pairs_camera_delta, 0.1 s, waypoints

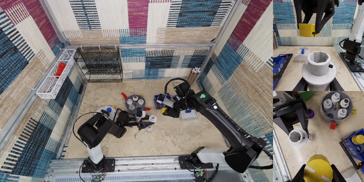R 176 120 719, -47 37 80, 38 -74 56, 42. L 98 189 764, 100 -6 -3, 3 77 -63, 36. Camera 882, -1 -63 -78

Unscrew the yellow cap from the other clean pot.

R: position x=+46 y=+13 z=+61 rotation rx=+3.1 ry=+9.4 rz=+13.9 grip=-15 | L: position x=+0 y=+1 z=+0 rotation rx=+0.6 ry=+0.0 rz=-0.1 grip=-15
